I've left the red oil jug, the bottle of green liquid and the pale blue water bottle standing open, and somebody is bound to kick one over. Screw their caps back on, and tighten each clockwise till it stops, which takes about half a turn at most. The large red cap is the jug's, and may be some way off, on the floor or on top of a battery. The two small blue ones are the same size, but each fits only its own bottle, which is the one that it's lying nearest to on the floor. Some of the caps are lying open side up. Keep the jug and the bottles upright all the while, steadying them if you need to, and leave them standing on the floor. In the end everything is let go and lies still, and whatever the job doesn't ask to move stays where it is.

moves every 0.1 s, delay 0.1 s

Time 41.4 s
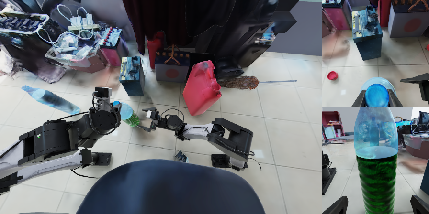C568 R470641297403498525525501597090 L452604301521557579596502473029

L519504494497533501500
L519504493498534501500
L519505492498534501500
L516505492498535501500
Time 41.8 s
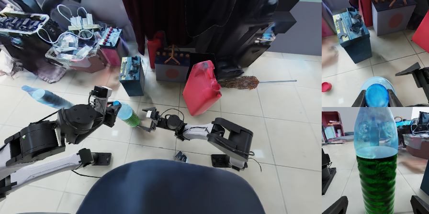C568 R470641297403498525525501597090 L452604301537558573589502454029

L514505493498536501500
L512505494499533501500
L510506495499530501500
L510506496499527501500
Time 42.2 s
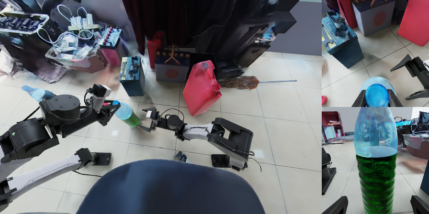C568 R470641297403498525525501597090 L452604301553559561575501434029

L509506498499524500500
L509506497499519500500
L510506497499514500500
L510506497499510501500
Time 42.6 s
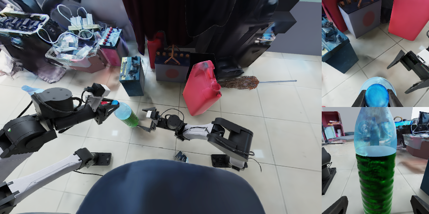C568 R470641297403498525525501597090 L452604301561559553565501424029

L509506499499508500500
L508506501499506500500
L508506501499506500500
L507505500499505500500
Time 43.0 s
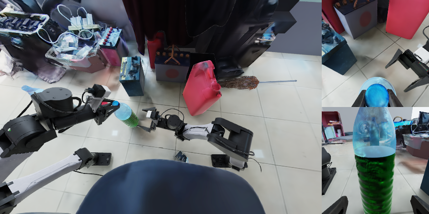C568 R470641297403498525525501597090 L452604300562559552563501423029

L506503500499504499500
L505502500499503499500
L504503500
L503502499
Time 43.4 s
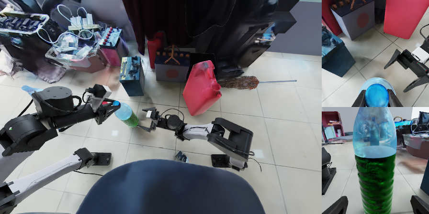C568 R470641297403498525525501597090 L453604301564558550561501421029

L501503499
L500503499
L500503499
L500503499
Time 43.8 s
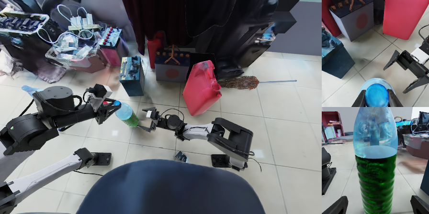C568 R470641297403498525525501597090 L453604301565557550561501420029

L500503499
L499503499
L499503499
L499503499
L499503499
L502502495499505501500
L504502492499510501500
L505502489499512501500
L504502490499517501500
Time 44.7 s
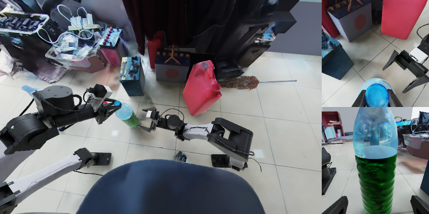C568 R470641297403498525525501597090 L454604300567557547557502418029

L502502491498521501500
L501501495498522501500
L500501494498522501500
L499501493499521501500
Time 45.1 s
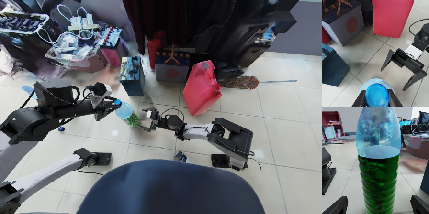C568 R470641297403498525525501597090 L454604302574556536543501410029

L499501491499516502500
L499501490499510502500
L499502490499506502500
L498504491498503503500
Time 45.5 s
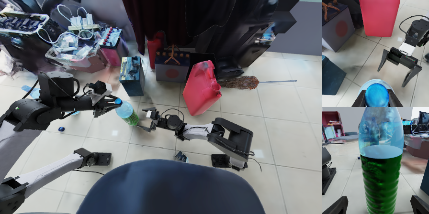C568 R470641297403498525525501597090 L455604302579556526531501405029

L497505493498501503500
L497505494497501503500
L496504494497500503500
L497505494497500503500
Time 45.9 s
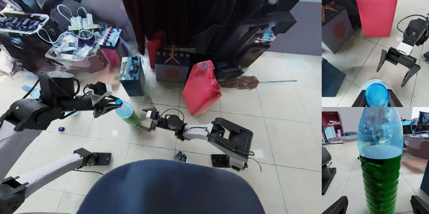C568 R470641297403498525525501597090 L455604302579556526530502404029

L496505495497499503500
L496505495497499503500
L496505495497499503500
L496505495497499503500
L496505495497499503500
L496505495497499503500
L496505495497499503500
R492502504 L495504496497499503500
R483504508 L493504497497499503500
R476505511 L491504498497499503500
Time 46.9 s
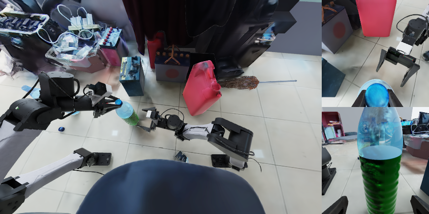C568 R468639298403495525525500597090 L455604302579556525529502404029

R472514512 L490503499497499503500
R473521510497500495500 L491503500497499502500
R472522508497500495500 L491502500498499502500
R473519506497500495500 L493502500498499502500
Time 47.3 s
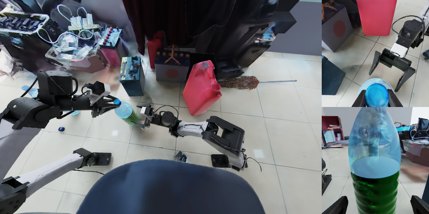C568 R460638302403493525525499597090 L453604302579556525529501404029

R475518504497500495500 L494502499498499503500
R479518504497501495500 L496502498499499503500
R486519503497501495500 L496502498
R488520503497501495500 L496502498
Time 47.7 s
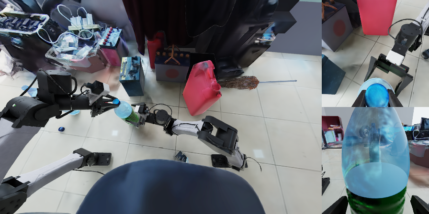C568 R454637303403493524524499597090 L452604303579556524529500404029

R488519503497501495500 L496502498
R487518504498501496500 L496502499
R487517503498501496500 L497501499
R488517504498502496500 L497501499
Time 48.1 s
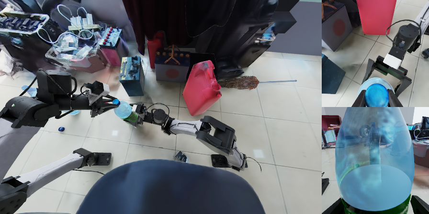C568 R451637303403493523523500597090 L452604302578557524529501404029

R488517504497502496500 L498501500
R491517504497502496500 L498501500
R494518503497502496500
R496519503498502496500
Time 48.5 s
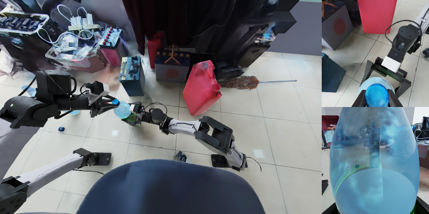C568 R450637304403493523523500597090 L452604302578558524529501404029

R496519503498502496500
R496519503498502496500
R496519503498502496500
R497517502498501496500
R499512502498501497500
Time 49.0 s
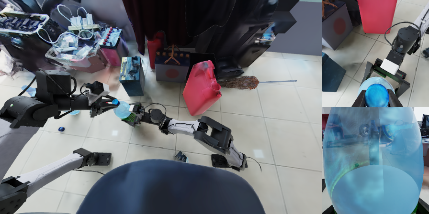C568 R449640304403496524524500597090 L451604302578558524530501404029

R499504501
hold
hold
hold
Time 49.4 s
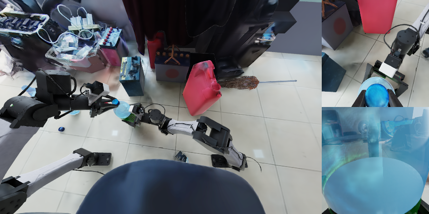C568 R449642304403498524524501597090 L451604302578558524530501404029

hold
R500499501500500501495
R500499501500500501495
R501499501500500501493
R501498500500500501493
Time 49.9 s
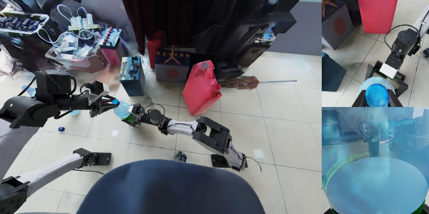C568 R448642303403498524524501597085 L451604302578558525530501405029

R501498500500500501493
R501498500500500500493
R501498500500500500493
R501498500500500500493
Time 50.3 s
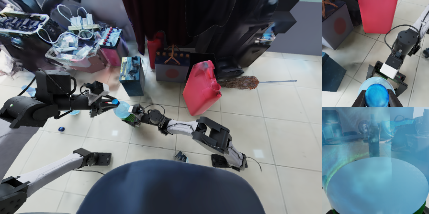C568 R448642303403498524524501597081 L451604302578558525530501405029

R501498500500500500495
R501498500500500500506
L501501494499507500500
L502501490499513500500
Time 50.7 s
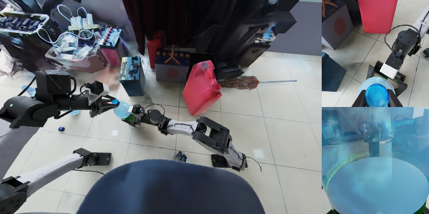C568 R448642303403498524524501597080 L451604302578558524530501404029

L503501488499516500500
L503501490499522499500
L502502491499527499500
L502502494499528498500
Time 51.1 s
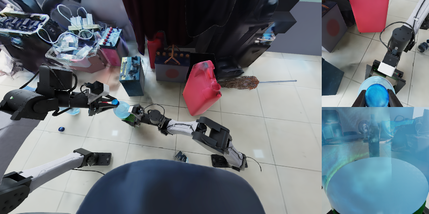C568 R448642304403498525525501597080 L451604302579560512514501401029

L501502495499527498500
L501503496500524497500
L501503496501518497500
L501503496503512497500
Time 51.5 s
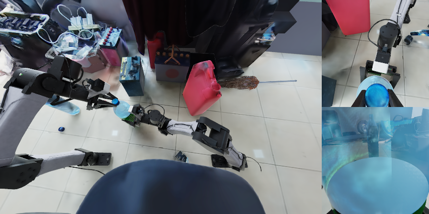C568 R448642304403498525525502597080 L451604303580559493493497400030

L502503497503507498500
L502502498502505499500
L502502499501504499500
L502502500501504499500
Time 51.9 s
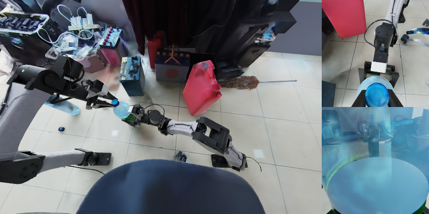C568 R448642303403498525525501597080 L451604302581558491490499401029

L503502500501503499500
L503502500501503500500
L502502500
L502503501
